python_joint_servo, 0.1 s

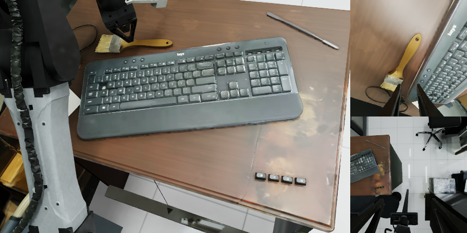R joints -12 77 97 -84 -6 -10, 275 -270 299, 46 1 -89, 0 -100 -2, 93. L joints 15 136 125 -79 0 65, 445 351 67, -1 -1 -100, -77 -64 1, 31. Camera 57 -1 550, 39 31 -87, 35 -92 -17
right.servo_j([-0.211, 1.342, 1.696, -1.460, -0.110, -0.180])
right.gripper.move(0.093)
left.servo_j([0.268, 2.374, 2.178, -1.379, 0.007, 1.142])
left.gripper.move(0.031)

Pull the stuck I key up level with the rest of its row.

left.servo_j([0.263, 2.233, 2.044, -1.367, -0.012, 0.867])
left.gripper.move(0.016)
